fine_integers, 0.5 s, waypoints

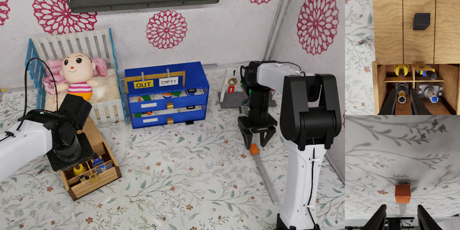R 317 -344 40, -36 0 -93, 0 -100 0, 47. L 319 200 99, 32 13 -94, 35 -94 -1, 21. Camera -119 2 745, 65 -12 -76, -18 -98 0
31725,-34434,3969,-30881,26,5709,4673,31901,19989,9928,-29792,-5412,-5275,2137

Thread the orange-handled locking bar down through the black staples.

31333,-34385,1593,-30917,167,5304,4772,31904,19990,9934,-29794,-5417,-5290,2142
